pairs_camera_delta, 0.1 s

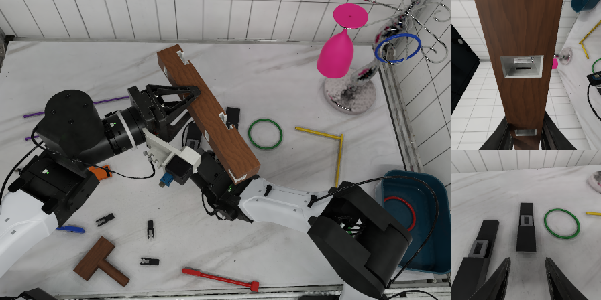R 7 8 871, 8 -47 88, 99 14 -1, 50. L -53 -80 570, 85 -43 29, -8 44 89, 32. Camera 849, 6 -42 -90

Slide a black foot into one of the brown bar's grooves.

R: position x=-1 y=-2 z=+22 rotation rx=+0.0 ry=-0.2 rz=+0.1 grip=-1 | L: rotation rx=+0.0 ry=+0.0 rz=+0.0 grip=-12
